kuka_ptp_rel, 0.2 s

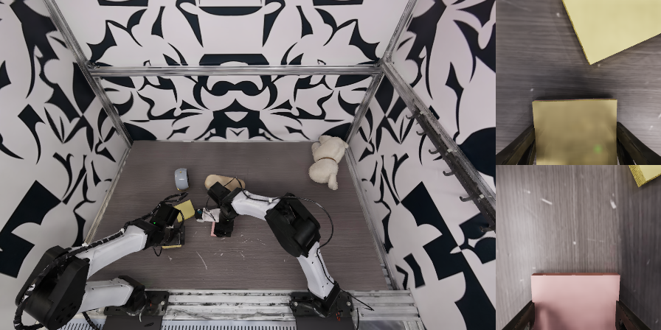R joints 47 121 83 -37 -13 -39, 272 52 14, 1 33 -94, 100 -3 0, 75. L joints -24 74 29 -28 -9 -27, 226 236 15, 33 3 -94, 8 -100 -1, 75. Camera -118 -66 901, 62 1 -78, 1 -100 0

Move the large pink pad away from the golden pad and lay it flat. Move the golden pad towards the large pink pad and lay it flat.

R: PTP_REL {A1 -0.03, A2 -1.07, A3 1.31, A4 -2.09, A5 -0.01, A6 -0.04}
R: GRIP(34.6)
L: GRIP(34.0)
